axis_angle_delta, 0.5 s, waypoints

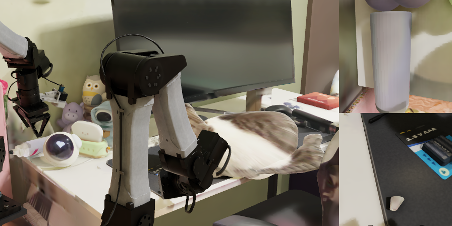R 300 -95 45, 41 78 -48, 88 -47 -1, 37. L 263 394 90, 16 19 -97, -15 -97 -21, 64. Camera -550 -797 578, 73 61 -30, 64 -77 0

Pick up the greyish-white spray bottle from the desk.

right position: 1.7 1.5 -0.5; rotation: 0.02 -0.45 -0.89 3.2; gripper: 3.6
left position: 0.7 1.1 -2.4; rotation: 0.47 -0.88 0.06 1.9; gripper: 6.3
